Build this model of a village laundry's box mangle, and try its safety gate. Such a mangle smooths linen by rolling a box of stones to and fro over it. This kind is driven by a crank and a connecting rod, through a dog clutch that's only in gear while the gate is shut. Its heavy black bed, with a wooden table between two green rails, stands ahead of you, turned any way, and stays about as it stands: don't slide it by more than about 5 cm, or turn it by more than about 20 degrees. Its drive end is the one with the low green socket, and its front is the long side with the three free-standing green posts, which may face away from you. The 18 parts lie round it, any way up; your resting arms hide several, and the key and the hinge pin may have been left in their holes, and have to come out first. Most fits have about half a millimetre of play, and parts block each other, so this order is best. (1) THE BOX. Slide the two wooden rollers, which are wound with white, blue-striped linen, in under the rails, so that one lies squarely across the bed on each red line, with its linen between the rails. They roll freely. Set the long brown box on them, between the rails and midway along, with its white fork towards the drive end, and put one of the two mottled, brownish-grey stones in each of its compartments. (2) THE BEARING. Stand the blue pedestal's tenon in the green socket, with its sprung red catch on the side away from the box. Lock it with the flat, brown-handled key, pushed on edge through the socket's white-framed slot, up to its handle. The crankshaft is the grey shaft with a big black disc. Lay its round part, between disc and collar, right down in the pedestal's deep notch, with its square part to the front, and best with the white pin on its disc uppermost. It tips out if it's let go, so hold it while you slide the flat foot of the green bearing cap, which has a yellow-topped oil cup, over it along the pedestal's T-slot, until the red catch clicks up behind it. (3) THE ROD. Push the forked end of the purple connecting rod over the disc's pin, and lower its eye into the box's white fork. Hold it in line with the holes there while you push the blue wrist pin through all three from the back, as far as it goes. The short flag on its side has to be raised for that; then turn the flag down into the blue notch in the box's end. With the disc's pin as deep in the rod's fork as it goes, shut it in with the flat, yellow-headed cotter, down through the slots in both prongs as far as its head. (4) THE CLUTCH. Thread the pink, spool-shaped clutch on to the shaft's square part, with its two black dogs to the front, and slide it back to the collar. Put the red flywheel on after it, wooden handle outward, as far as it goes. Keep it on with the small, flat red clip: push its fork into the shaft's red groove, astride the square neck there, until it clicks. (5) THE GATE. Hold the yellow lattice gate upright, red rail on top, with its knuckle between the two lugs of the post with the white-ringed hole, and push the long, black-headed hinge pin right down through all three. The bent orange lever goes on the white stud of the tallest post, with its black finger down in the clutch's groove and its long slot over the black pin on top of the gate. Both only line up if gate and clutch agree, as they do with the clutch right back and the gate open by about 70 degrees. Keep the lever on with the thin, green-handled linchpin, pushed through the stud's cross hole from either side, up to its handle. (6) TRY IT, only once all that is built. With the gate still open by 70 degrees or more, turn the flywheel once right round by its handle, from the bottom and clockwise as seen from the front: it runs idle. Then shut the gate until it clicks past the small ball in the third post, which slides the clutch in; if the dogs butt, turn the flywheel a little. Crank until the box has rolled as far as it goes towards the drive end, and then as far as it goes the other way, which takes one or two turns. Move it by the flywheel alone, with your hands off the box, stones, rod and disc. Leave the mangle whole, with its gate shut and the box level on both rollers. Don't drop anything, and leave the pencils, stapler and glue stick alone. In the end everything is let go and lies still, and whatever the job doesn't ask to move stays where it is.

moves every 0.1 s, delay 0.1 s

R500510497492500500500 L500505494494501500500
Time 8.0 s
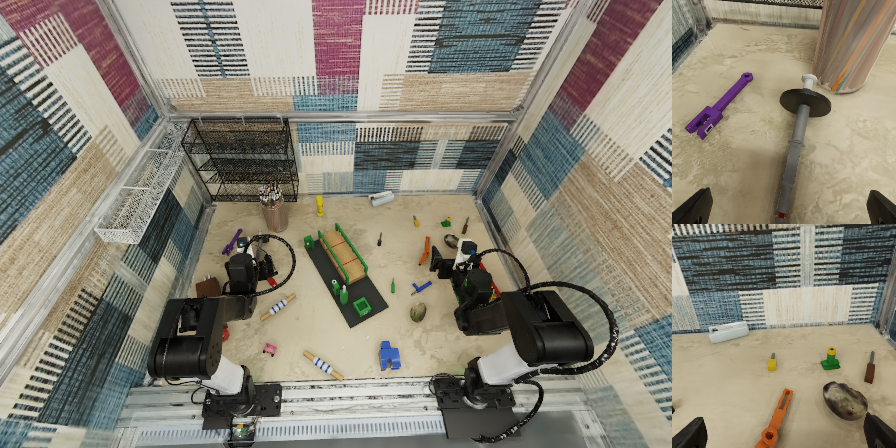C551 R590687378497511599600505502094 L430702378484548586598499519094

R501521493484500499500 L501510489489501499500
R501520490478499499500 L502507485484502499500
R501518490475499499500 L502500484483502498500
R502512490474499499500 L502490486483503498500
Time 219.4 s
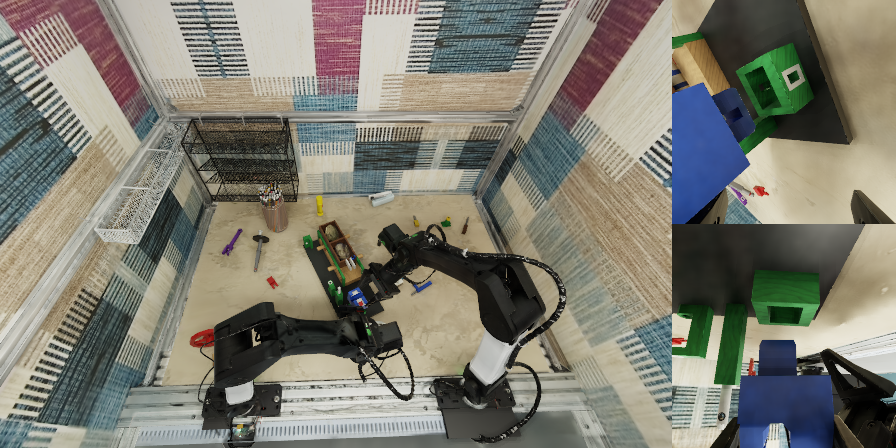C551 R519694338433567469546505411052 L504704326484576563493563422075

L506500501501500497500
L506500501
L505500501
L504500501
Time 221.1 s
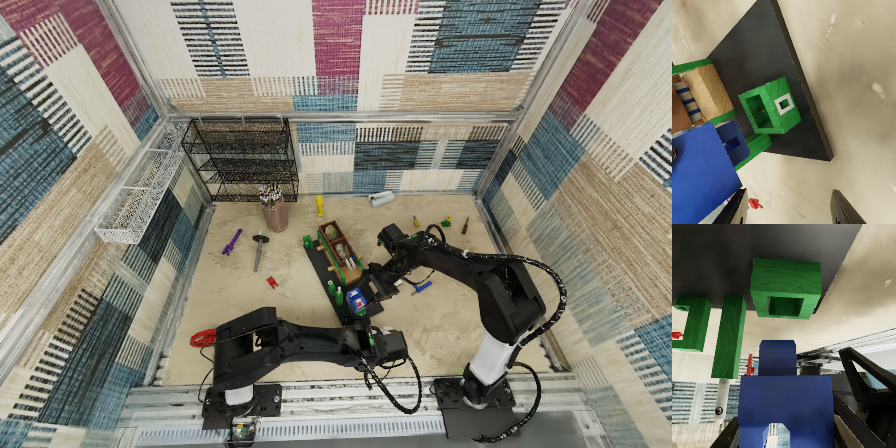C551 R518693337432566468546506412052 L510704323492576565497564424051

R503503503 L477497497499497507500
R503503503 L477497497499498508500
R503503503 L477497497499498508500
R503503502 L478497497499498507500
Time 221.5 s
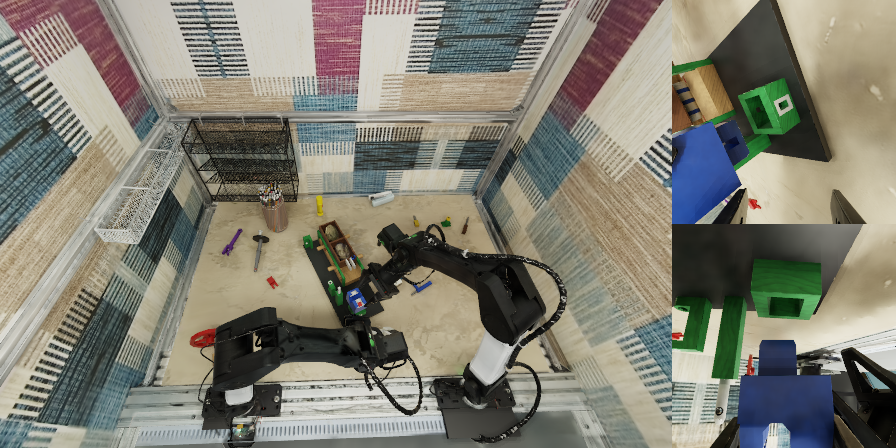C551 R518693338432566469546506411052 L510704322492576564498565424051

R502502502 L480497497499498507500
L484498498499499507500
L488500499499500506500
L492500500499500505500
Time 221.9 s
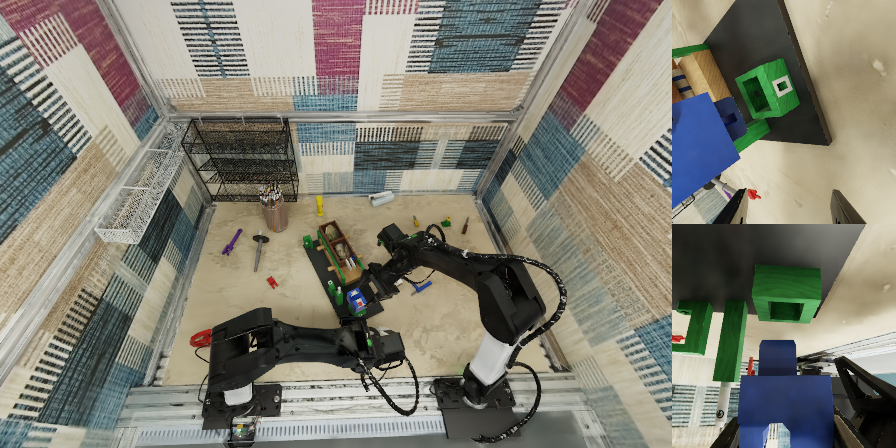C551 R518693338433567469546506411052 L506703322488576564496564423051

L495500500
hold
hold
hold
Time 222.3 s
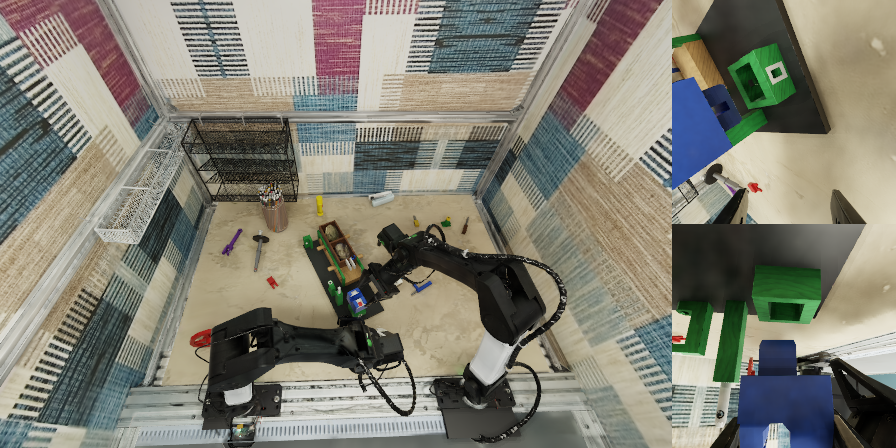C551 R518693338433567469546506411052 L504703321486576563495563423051

L502500501
L502500501
L502500501
L502500500
L502500500
L502500500
L502500501
R502503501498501499490 L502500501
R504505502497503498490 L502500500
R505507502497503497490 L502500500
R504508501496503496490
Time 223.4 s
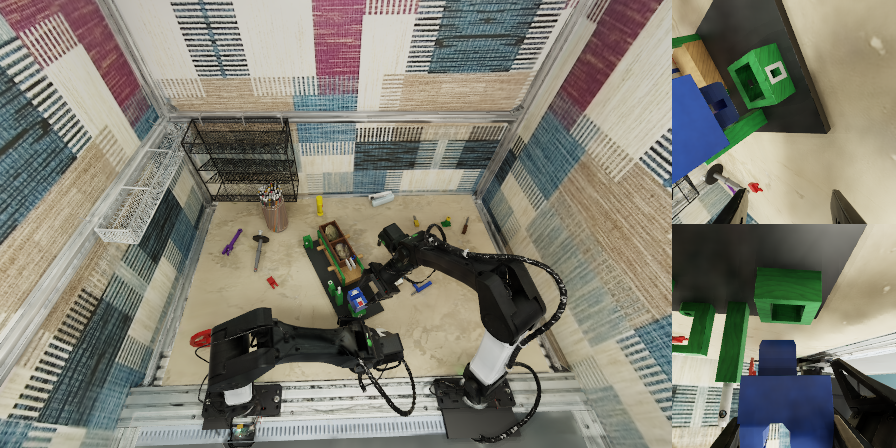C551 R518693338432567470545506411052 L504703321486576563494563423051

R503510499496502497490
R503511499496502497490
R502512499497502497490
R502514499497501498490
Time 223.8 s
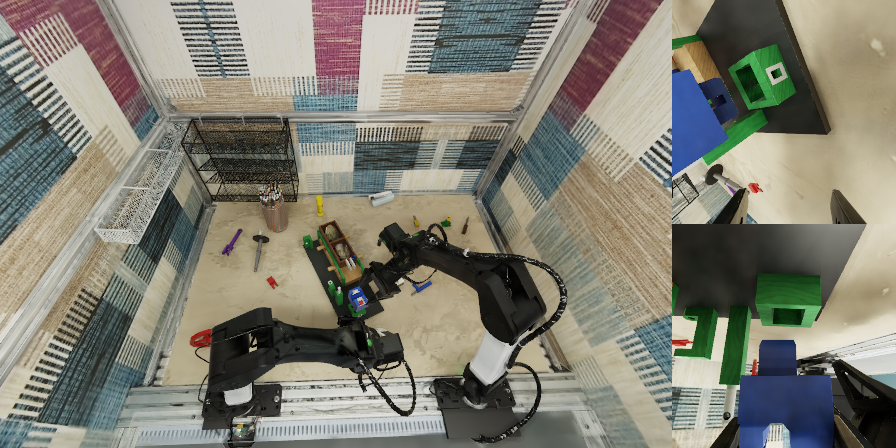C551 R519694339433568470544504410052 L505703321486576563494563423051

R502515497497501497490
R503517496496501497490
R503515496496501497490
R503514496496501498490
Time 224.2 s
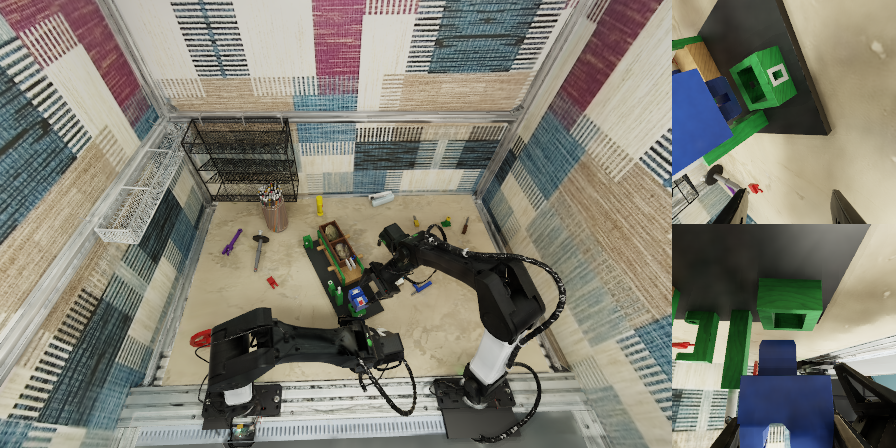C551 R519695339433568470543504410052 L505703321486576563495563423051

R503513496497501498490
R503512496497501498490
R503511496497500498490
R502510496497500498490
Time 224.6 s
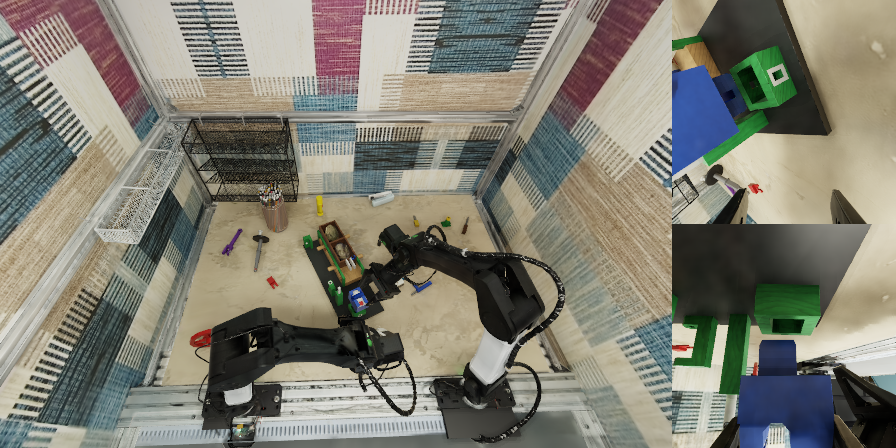C551 R519696339433568470543503410052 L505703321486576563495563423051

R502509496497500498490
R502507497
R501503499
hold
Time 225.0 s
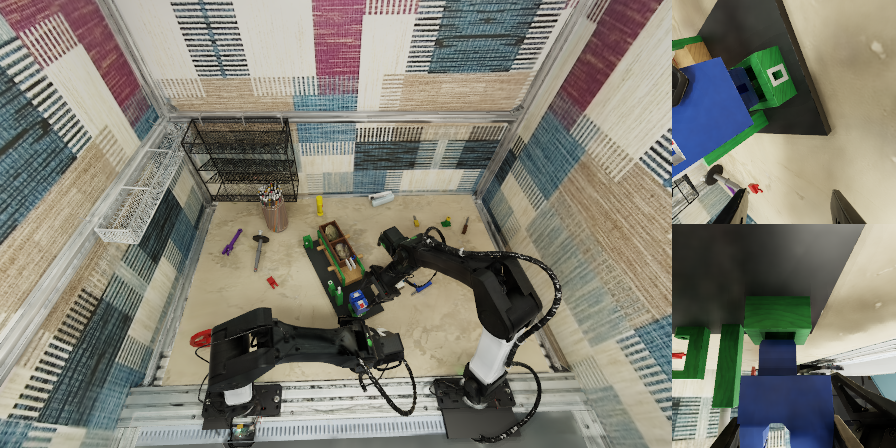C551 R520698338434568469543501410052 L505703321486576563494563423051

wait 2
R499501500
R497502499501499500490
R497503499
R497504499
R498505499
R499506498
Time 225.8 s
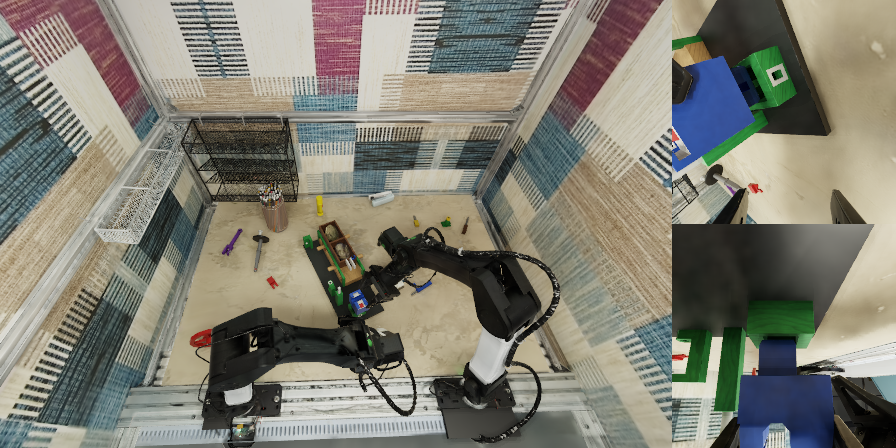C551 R520699339434568469543501410052 L505703321486576563495563423051

R499506498
R499507498
R499508498
R499510498
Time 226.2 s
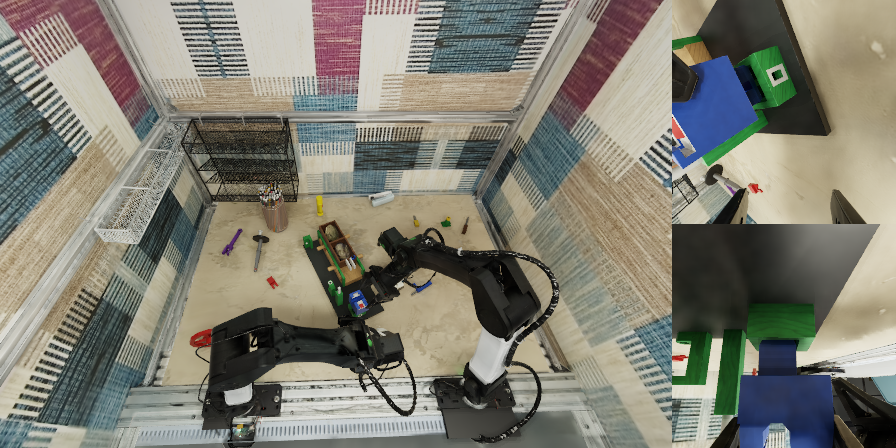C551 R519699339433568469543501410052 L505703321486576563495563423051

R500511498
R501513497
R501513497
R501512498
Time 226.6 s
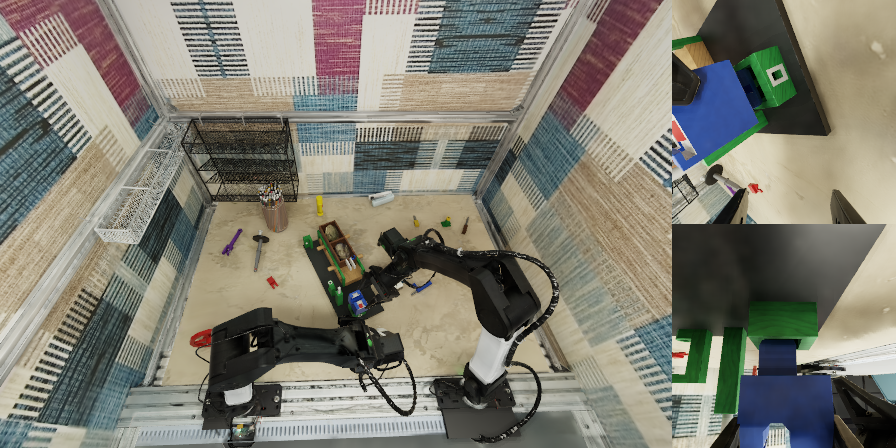C551 R519699339432566469543502410052 L505703321486576563495563423051

R502512498500500497490
R502512498500500496490
R502512497500500496490
R502512497500499496490
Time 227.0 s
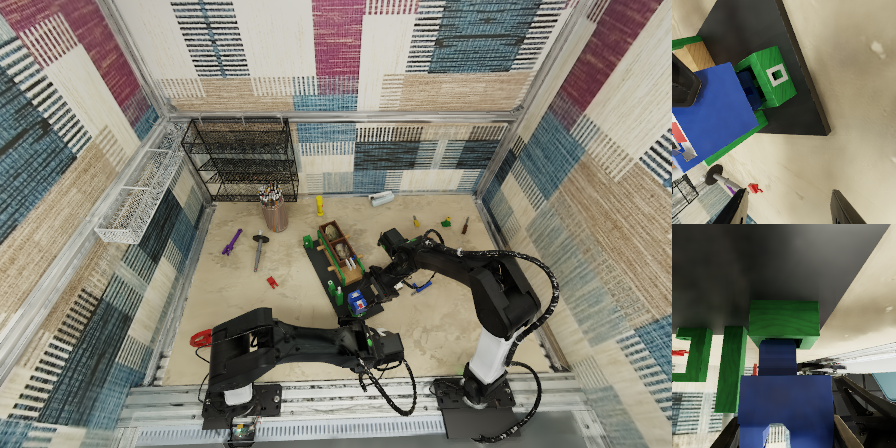C551 R519699339431566469543502410052 L505703321486576563495563423051

R502512497500499496490
R502512497500499496490
R502511497500499496490
R502512497500499496490
R502511497500499496490
R502511497500499496490
R502511497500499496490
R504510497500499496490
R506509497499499496490
R506507497499499495490
R506506498499499495490
R504505498500499496490
R503504498500499496490
R503504498500499496490
R503504498500499496490
R503504498500499496490
R503504498500499496490
R503504498500499496490
R503504498500499496490
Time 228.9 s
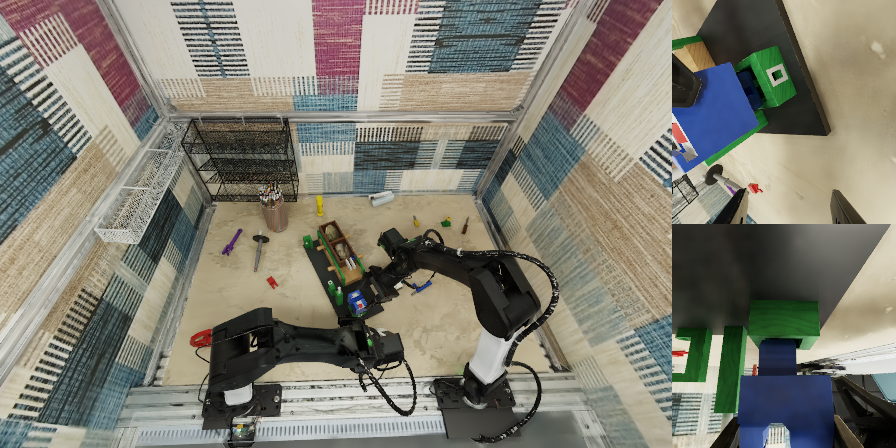C551 R519699339432567469543503410052 L505703321486576563495563423051

R503504498499500497490
R503504498
R503504499
R503504499
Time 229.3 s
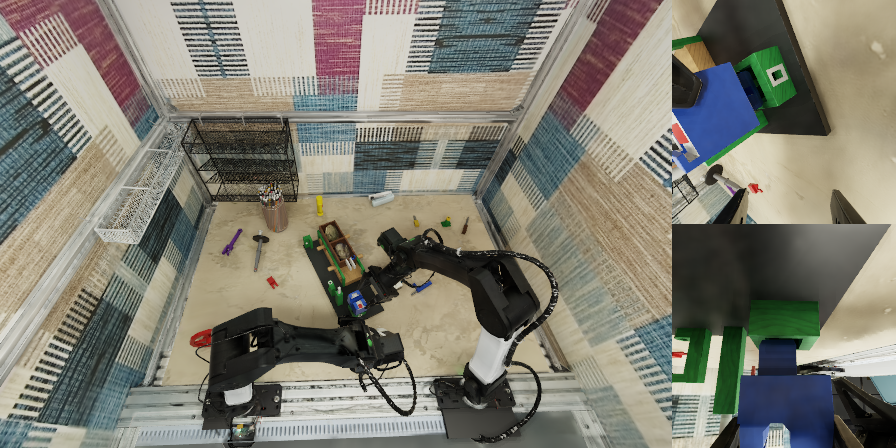C551 R519699339433567469544503410052 L505703321486576563495563423051

R503504499
R503504498
R503503498
R503504499
R503504498
R504503499
R506503499
R506503498
R507502498498501498490
R506502497498501498490
R507502497498501497490
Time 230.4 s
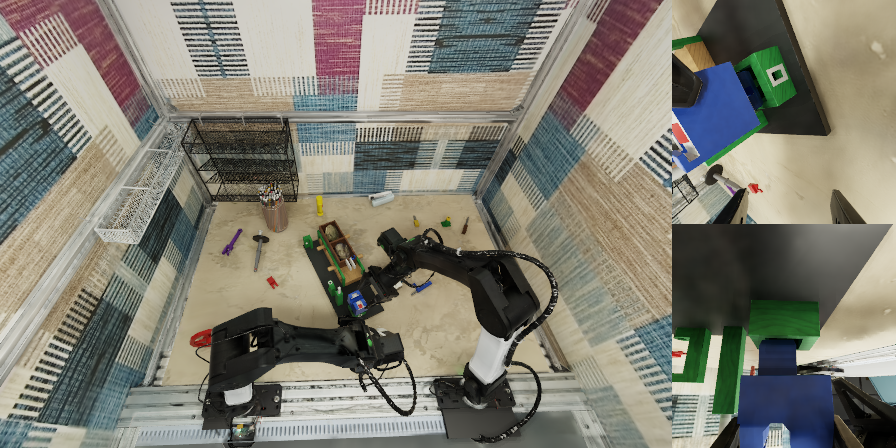C551 R519699338433567469545503411052 L505703321486576563495563423051

R506502496498501497490
R506502496498501497490
R506502496498501497490
R507502497498502497490
R506502496498501498490
R506502496498501498490
R506502496498501498490
R506502496498501498490
R506502496498501498490
R506502496498501498490
R506502496498501498490
R506502496498501498490
R506502496498501498490
R506502496498501498490
R506502496498501498490
R506502497498501498490
R506502496498501498490
R506502496498501498490
R506502496498501498490
R505501496498501497490
R503499495498501497490
R503498496498501497490
R502497497498501498490
R503497497498501498490
R503497497498501498490
R502497497498501498490
R502497497498501498490
R502497498
R502497498
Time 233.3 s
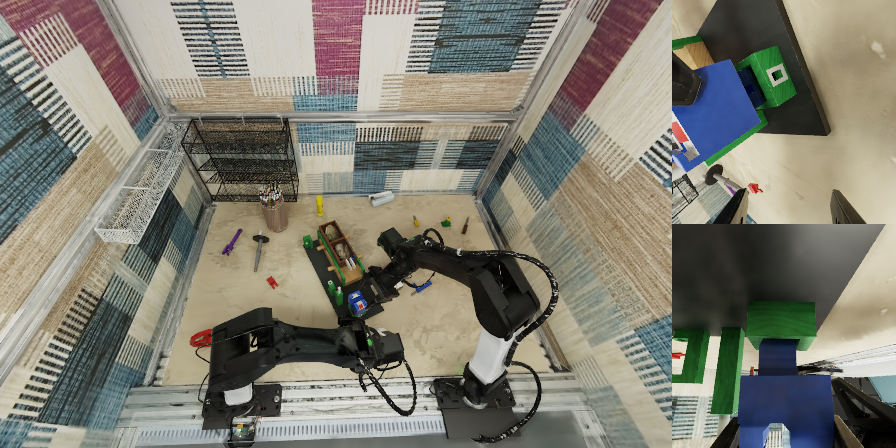C551 R520700338434569468544501410052 L505703321486576563495563423051

R499496500
R499496499
R499496499
R499496499
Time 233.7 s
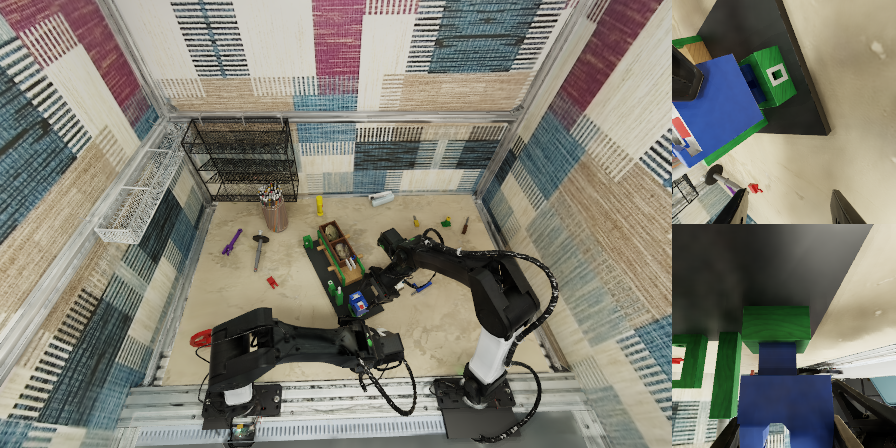C551 R520700338435569468544500410052 L505703321486576563495563423051

R500496500
R500496500
R499496499
R499496499
R499496499
R500496499
R499496499
R499497499
R499497499
R499497499
R499497499
R499498500
R500500502500501501490
R500502502
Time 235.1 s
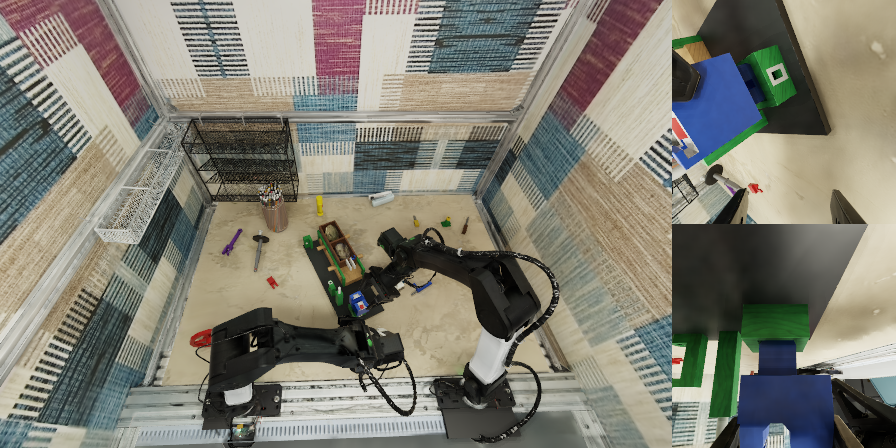C551 R520699338435569469544500410052 L505703321486576563495563423051

R499503502
R500504502
R500505502
R500505502
R500505502
R500505502
R500505502
R500505502
R500505502
R499504501
R499504501
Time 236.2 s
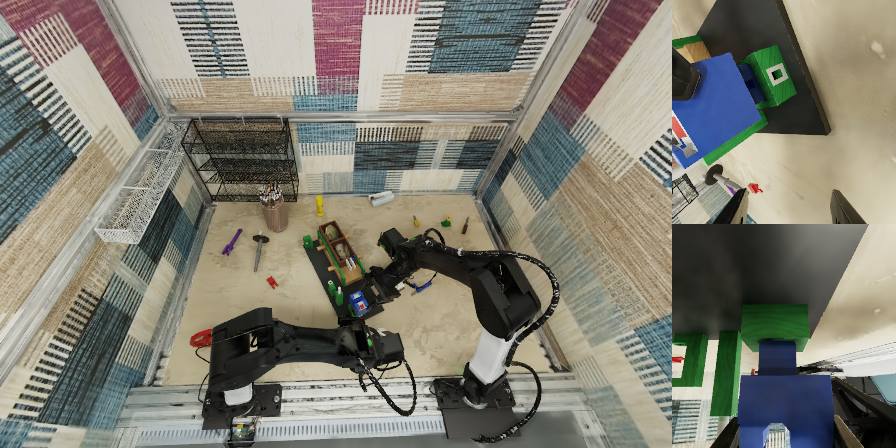C551 R520699338434568468543500410052 L505703321486576563495563423051

R499504501
R499503501
R499503501
R500503501
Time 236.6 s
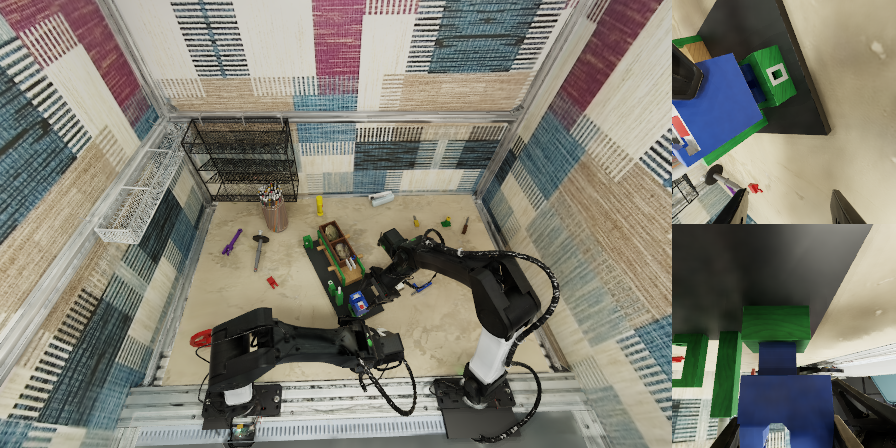C551 R520700338433568469543500410052 L505703321486576563495563423051

R500503502
R500503502
R500502502
R500502502
R500502502
R500502501
R500502501
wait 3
R500502501
R500503501
R499504500
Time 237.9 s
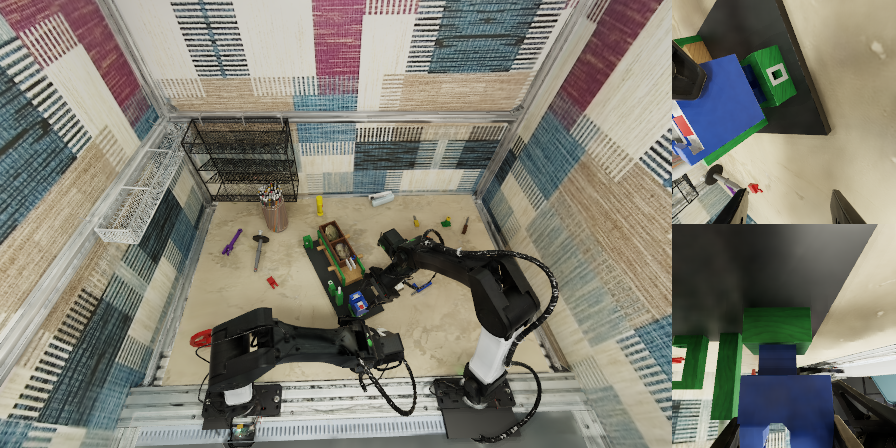C551 R519701338434568469543500410052 L505703321486576563495563423051

R499504499501499500490
R499501498
R499500498
R499500498
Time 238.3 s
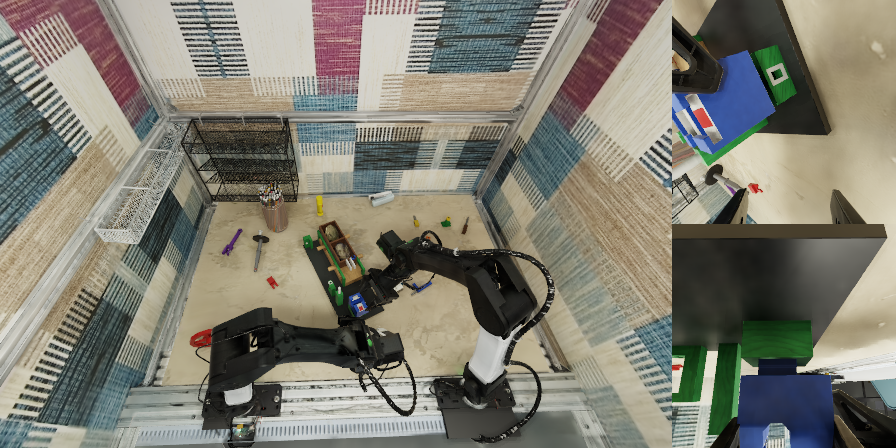C551 R519703338435569469543500410052 L505703321486576563495563423051

R499500498
R499499498
R499498498
R499496498
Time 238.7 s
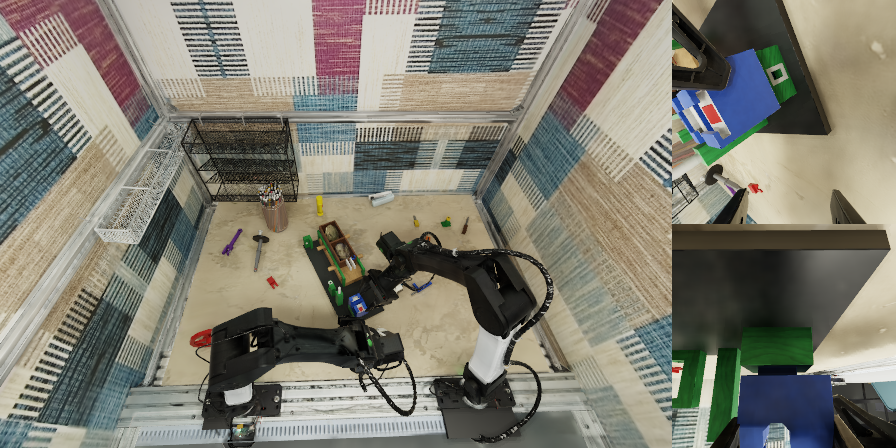C551 R519704338435570469543500410052 L505703321486576563495563423051

R500496498
R500496498
R499496498
R499496498
R500495498
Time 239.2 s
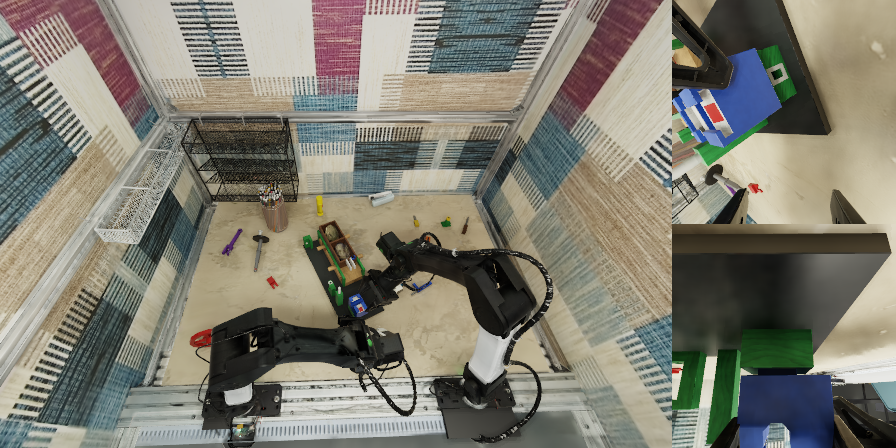C551 R519704338435569469544501410052 L505703321486576563495563423050

R500496498
R500496498
R500496498
R500496498
R500496498
R500498500
R501500502
R501501502
R501503502
R501504502
R502506502499501501490
R501506502
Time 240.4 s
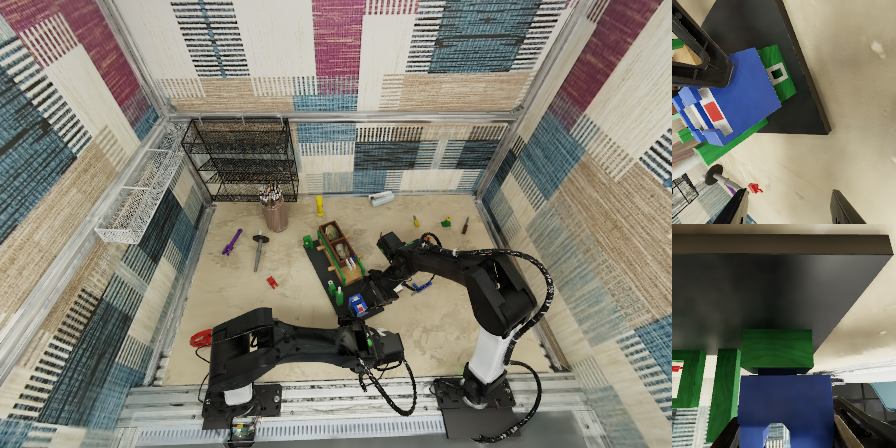C551 R520704338434569469544501410052 L505703321486576563495563423050

R501506502
R501506502
R501506501
R501506501
R501506501
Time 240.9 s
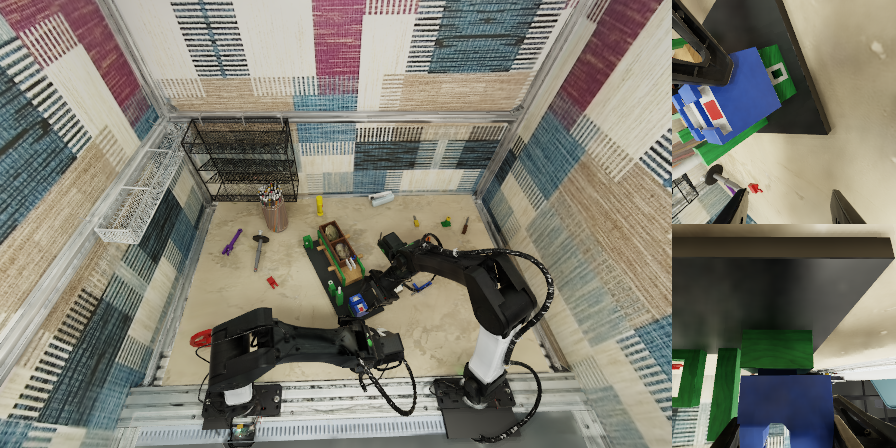C551 R520704338433568469543502410052 L505703321486576563495563423050

R501505501
R501505501
R500504501
R500504501
R500503501
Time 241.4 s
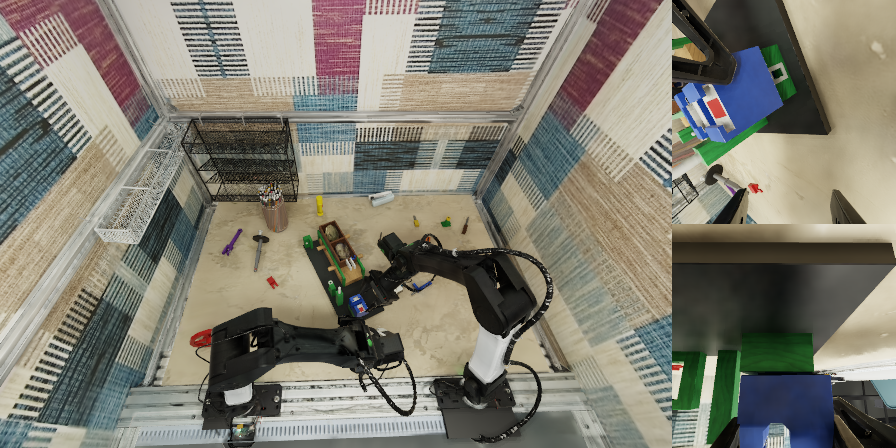C551 R520705338433568469543501410052 L505703321486576563495563423050

hold
hold
hold
R500501501500500499514
R500501501500500499514
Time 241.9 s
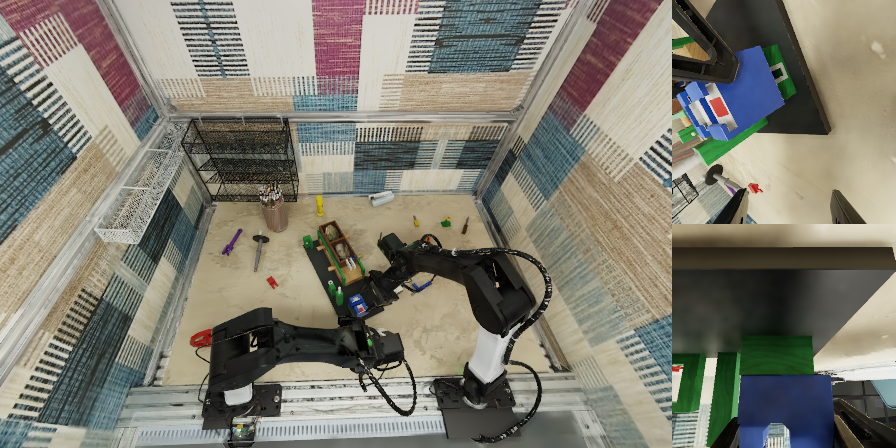C551 R520705338433568469543501410052 L505703321486576563495563423050

R500501501500500499513
R495495504502500503500
R493491504503499505500
R494492504503499505500
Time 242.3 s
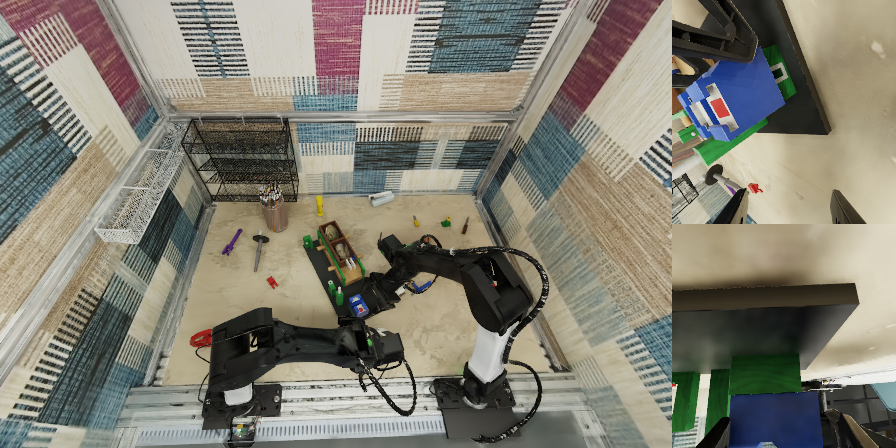C551 R522707337437570467543497410064 L505703321486576563495563423050

R500487503502499504500
R506481502501498504500
R510477507502499504500
R511473511503499504500
R506476509503499505500
R500480506504498505500
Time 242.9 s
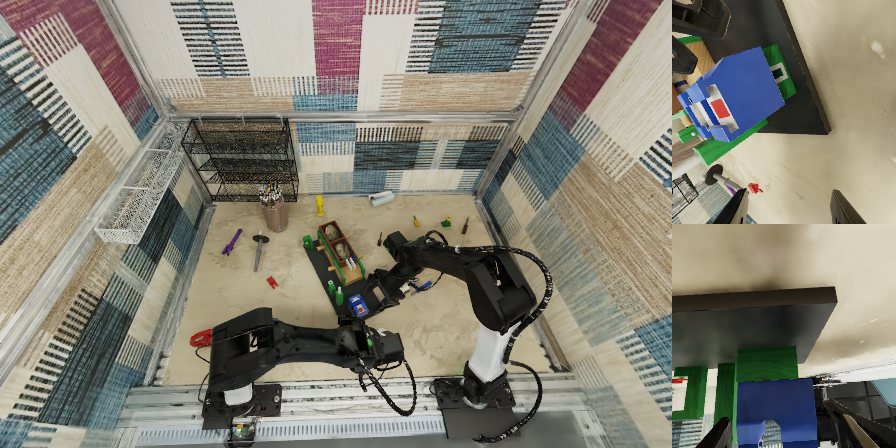C551 R525704340436570468541496409065 L505703321486576563495563423050

R497485502504498505500
R496487502504498504500
R496487503504498505500
R496487503504499505500
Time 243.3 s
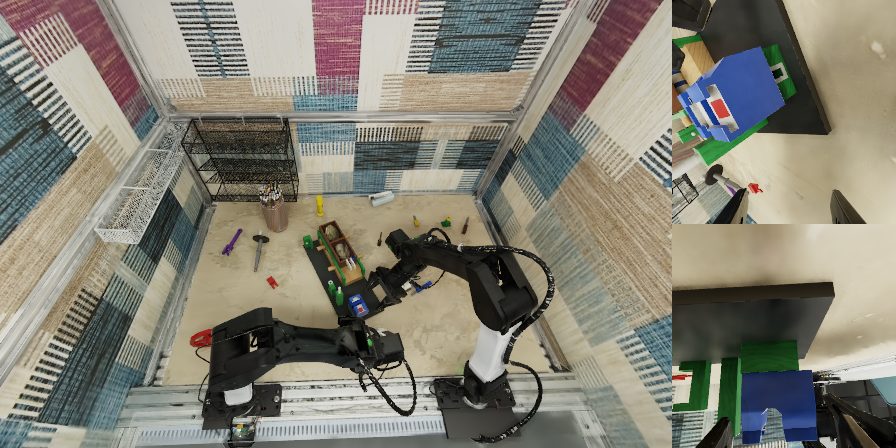C551 R526703340436570467542496409065 L505703321486576563495563423050

R496488503504499504500
R497491503503499503500
R498496503
hold
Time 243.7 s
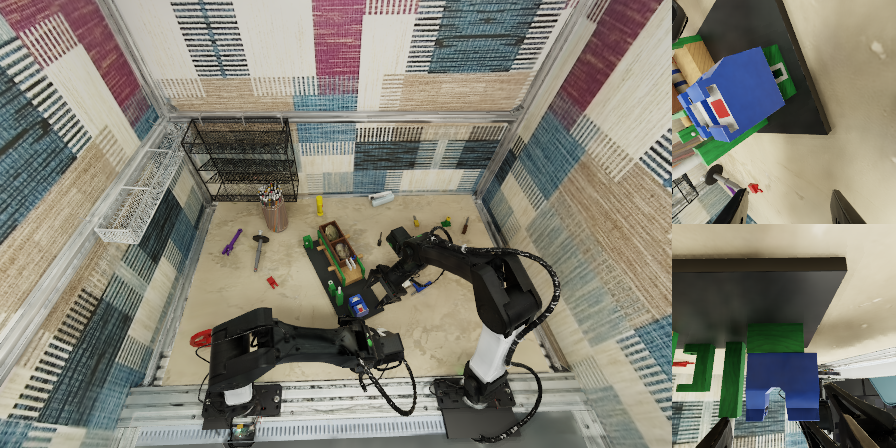C551 R525700340434568469543501410065 L505703321486576563495563423050

hold
R500502499
R500502499
R500502499
R500502499
R500502500
R501502500
R501502500
R500502500
R507506509507499498466 L495499507497496497500
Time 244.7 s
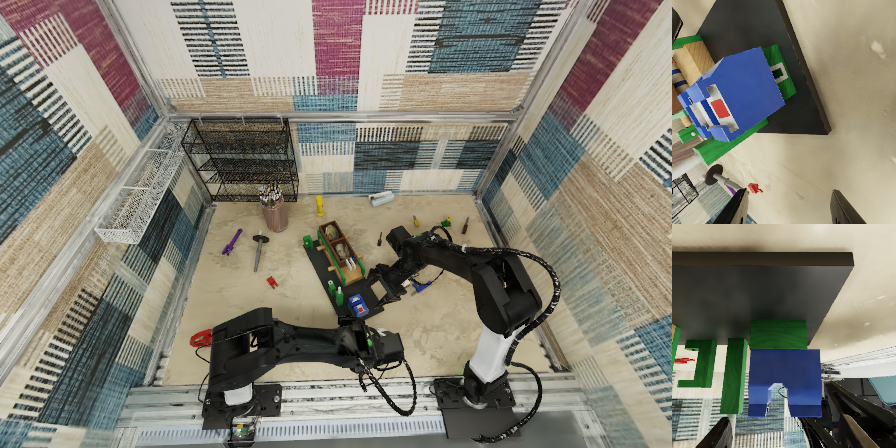C551 R525700340434568469544501410065 L505703321486576563495563423050

R514510518515497497466 L489499514494491495500
R522513526522495496480 L484497521491487493500
R527514531527494495500 L482494523490484490500
R531514532529494493500 L482489523490484487500
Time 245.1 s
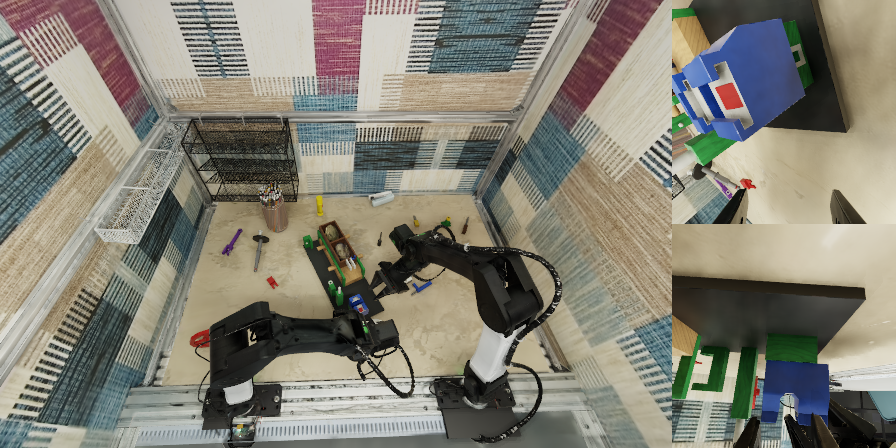C551 R529703346436573476546512412031 L499704328480580557506559419050

R533511533530493492500 L482486524490483486500
R536508534531493491500 L481484525491483484500
R537506536531493490500 L481483525492483484500
R539506534530493488500 L479483522492483484500
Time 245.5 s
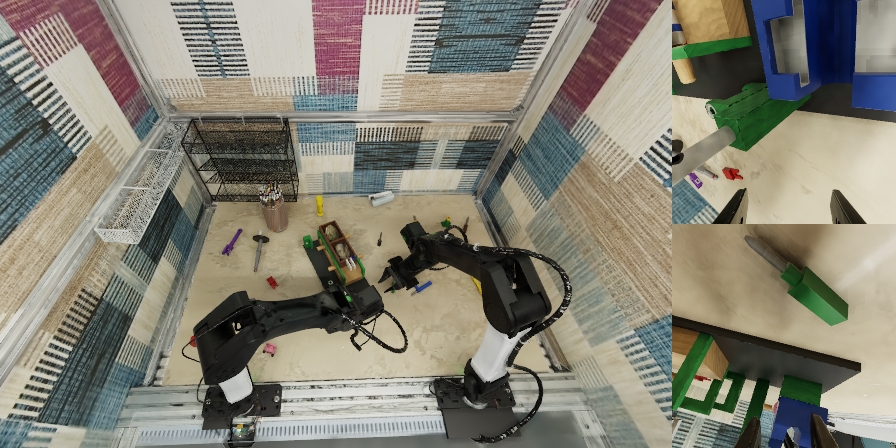C551 R539706354442581492551528419031 L491701337478586546530550419050

R540505535530493487500 L479482522493484483500
R542503534529493486500 L478481521494484483500
R543502535529493485500 L476480521495484482500
R531500527522495488500 L488483513497490486500
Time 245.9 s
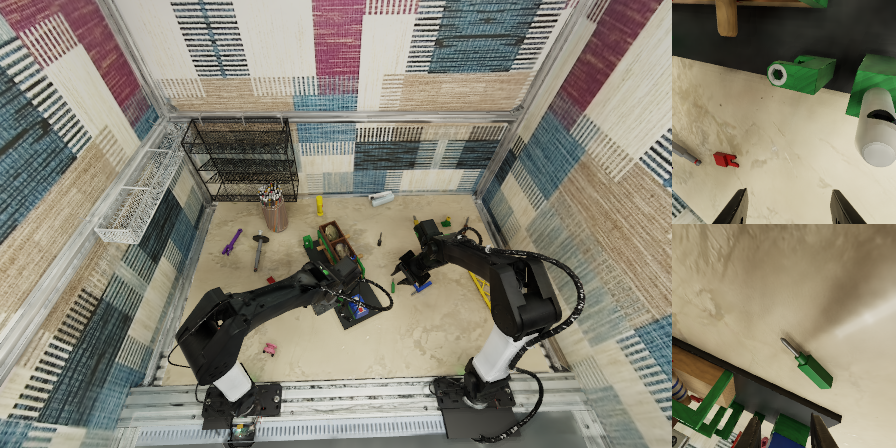C551 R551709362451587508558539429031 L481698345481591536553540425050

R531499528521495487500 L488483512498490486500
R533498530522495486500 L486482513499490485500
R530497526519496487500 L487483512499491487500
R534496529519497486500 L483479514501489486500
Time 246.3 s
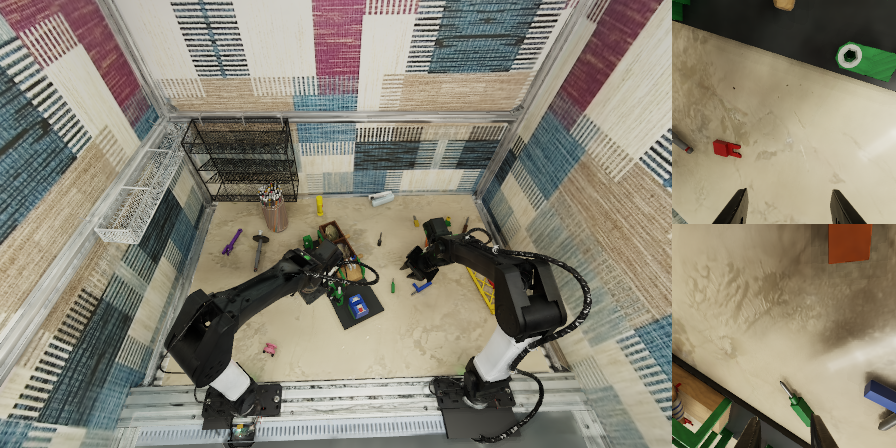C551 R560710368460590519565543437031 L473695349485594531567533433050

R535495533520496484500 L484477513501490485500
R531495531519497486500 L487480511502491486500
R535495535519497484500 L483477512503490486500
R536495537518497483500 L483477511503490486500
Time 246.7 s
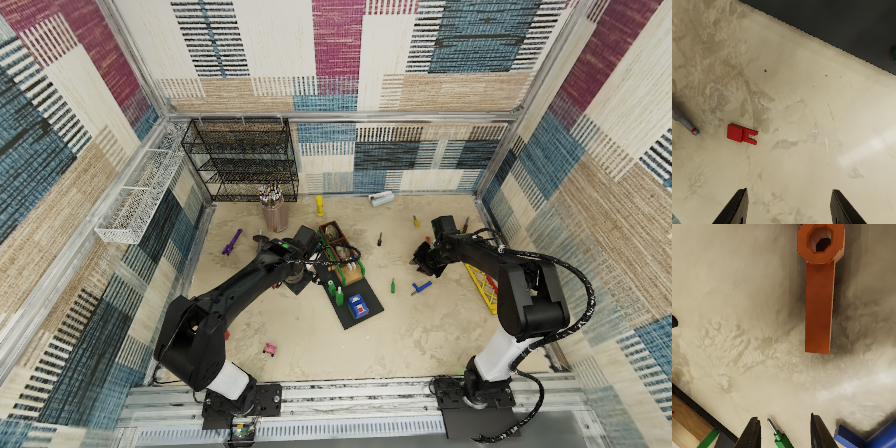C551 R568710375469590529572543445031 L465691352489595529577526442050

R535496537517498484500 L484478511503491486500
R537497540516498483500 L481476511505490486500
R538496543516498482500 L482475510505490486500
R537495543516498482500 L483475509506491486500
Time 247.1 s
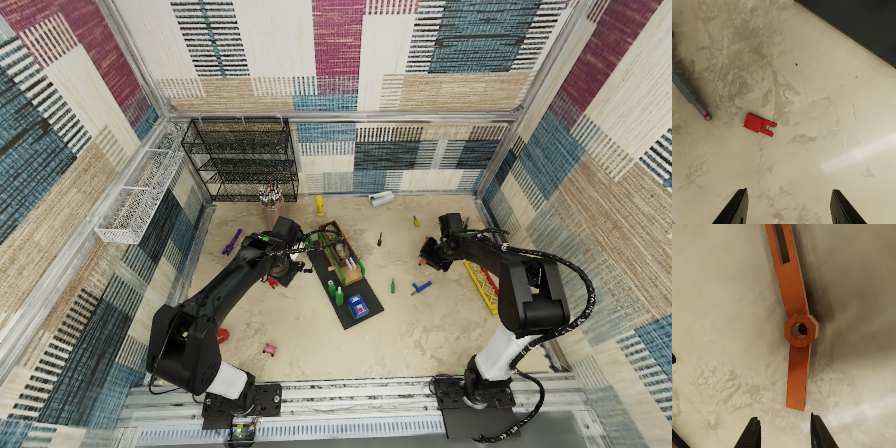C551 R578710382480590538578538451031 L457688355494596529587519454050

R540493544516499481500 L481474509507491487500
R542493543515499480500 L481474508507491487500
R542492542515499481500 L482474508507491488500
R544492541514500480500 L485476508508493490500
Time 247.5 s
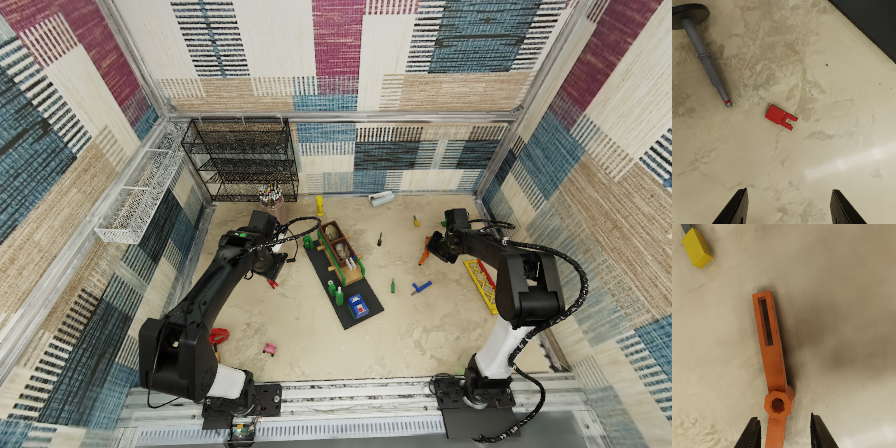C551 R588711392492589545584530455031 L448683357499595531594512467050

R545491540513500479500 L489479507508495492500
R545491539513501479500 L491481506507496494500
R547490537512501479500 L497483506506498495500
R548489535512502479500 L501485506506500496500
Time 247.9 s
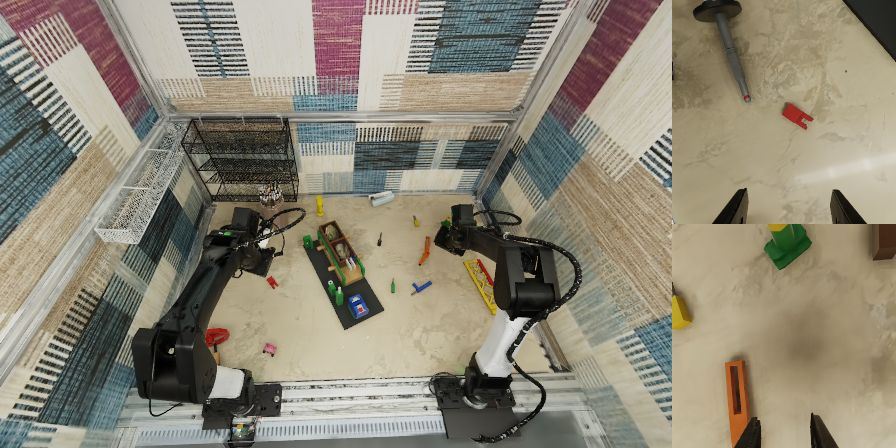C551 R599711400506586551588520457031 L443681357499594533596510474050

R547489533511502479500 L504486505506501496500
R535489527510502484500 L504487505506501496500
R530489523509502486500 L504487505506501496500
R528489521508502487500 L504488505506501496500
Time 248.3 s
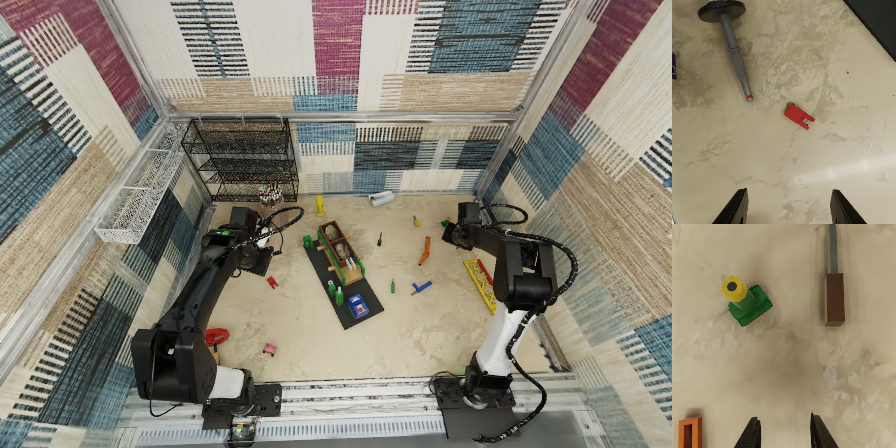C551 R609711405517582554590510458031 L443680357500594534596509474050

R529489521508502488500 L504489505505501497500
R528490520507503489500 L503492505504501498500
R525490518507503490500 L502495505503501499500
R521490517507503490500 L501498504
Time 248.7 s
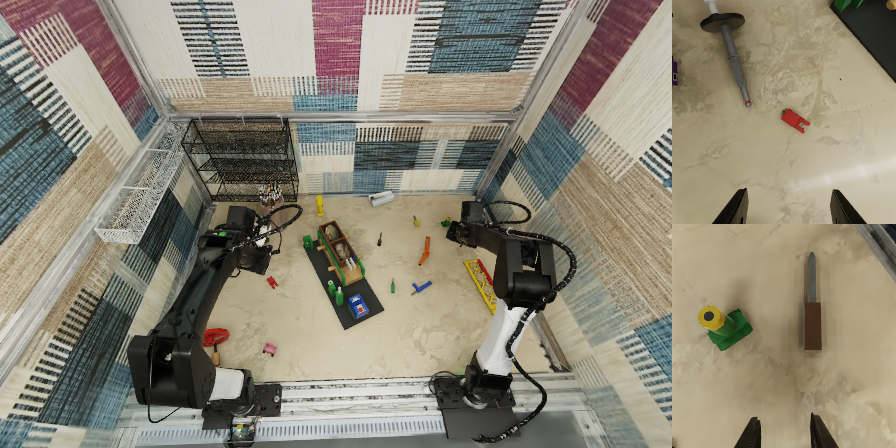C551 R615711408523580555590504457031 L444677358503593537596507474050

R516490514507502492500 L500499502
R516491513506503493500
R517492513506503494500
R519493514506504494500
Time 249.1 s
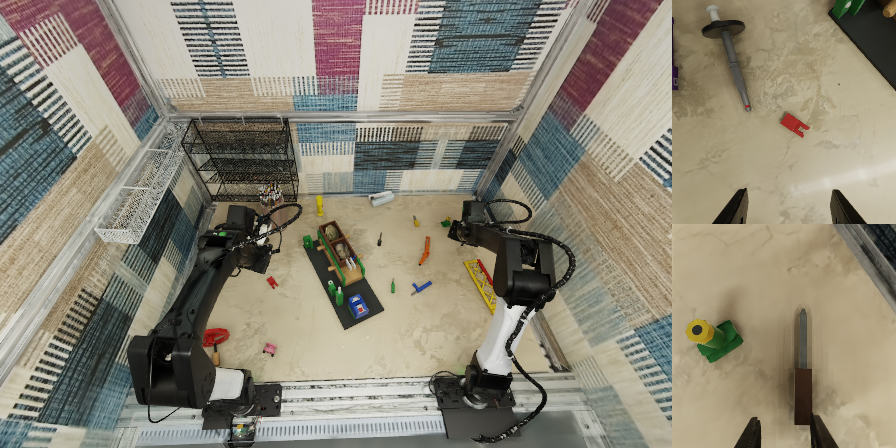C551 R617711409525579556590501457031 L444677359503592538596507474050

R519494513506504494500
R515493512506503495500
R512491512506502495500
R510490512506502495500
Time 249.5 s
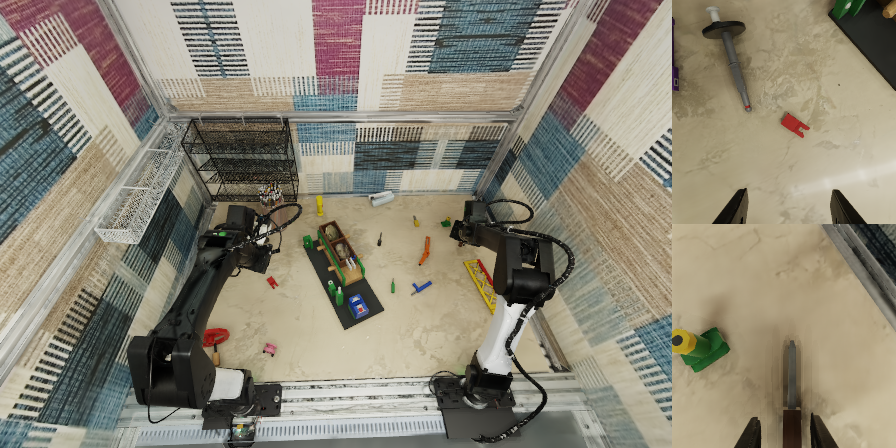C551 R619712409527579555590500456031 L444677359503592538596507474050

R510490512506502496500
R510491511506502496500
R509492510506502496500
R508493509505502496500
